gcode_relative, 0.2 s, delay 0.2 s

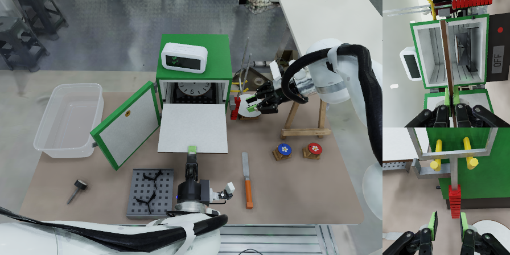R 571 -205 166, 1 83 -56, 100 -4 -4, 40. L 358 6 210, 100 -2 0, 0 0 -100, 7. Camera 1 -1 867, 56 1 -83, 1 -100 -1

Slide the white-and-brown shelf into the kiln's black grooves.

T1 G91 G1 X4.2 Y0.0 Z-1.9 A-0.6 B-1.1 C0.5 S39.8
T2 G91 G1 X0.0 Y0.0 Z0.0 A0.0 B0.0 C0.0 S0.0
